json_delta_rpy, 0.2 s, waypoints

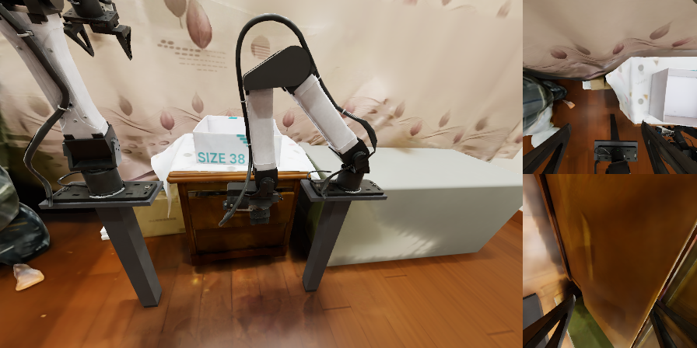R 124 -69 115, 72 0 -69, 69 7 72, 92. L 270 360 564, 46 1 -89, 2 -100 0, 92. Camera -410 9 548, 86 -14 -49, -13 -99 7

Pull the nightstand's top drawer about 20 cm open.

{"right": {"position": {"x": -74.3, "y": 3.6, "z": 3.1}, "rotation": {"roll": 1.0, "pitch": 6.6, "yaw": -0.2}}, "left": {"position": {"x": 0.0, "y": 0.0, "z": 0.1}}}
